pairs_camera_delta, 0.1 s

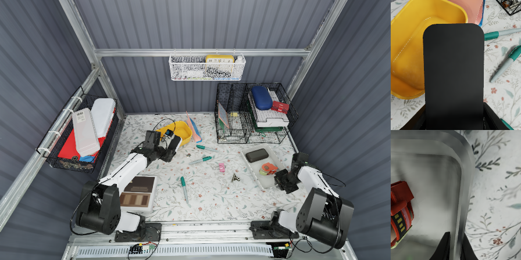R 420 281 863, -7 51 86, 36 82 -45, 11. L -138 111 895, 32 5 95, 87 37 -31, 59. Camera 895, 0 -63 -78

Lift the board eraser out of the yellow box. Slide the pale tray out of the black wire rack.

R: position x=-13 y=-4 z=-5 rotation rx=+2.0 ry=-7.7 rz=-9.0 grip=-11 | L: grip=-41
